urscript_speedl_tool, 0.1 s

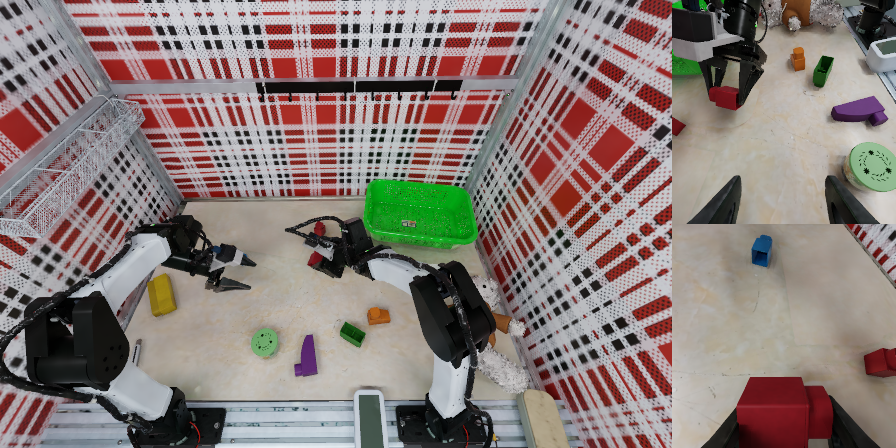R -62 710 454, -71 61 34, 31 -16 94, 51. L -232 624 351, 86 51 0, -7 12 -99, 57. Camera 805, -1 77 64, 100 1 0

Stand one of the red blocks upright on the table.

speedl(in_tool([0.051, -0.066, 0.017, 0.07, 0.64, -1.16]), a=5) # right
rq_move(227) # right
speedl(in_tool([0.000, 0.000, 0.000, 0.00, 0.00, 0.00]), a=5) # left
rq_move(99) # left
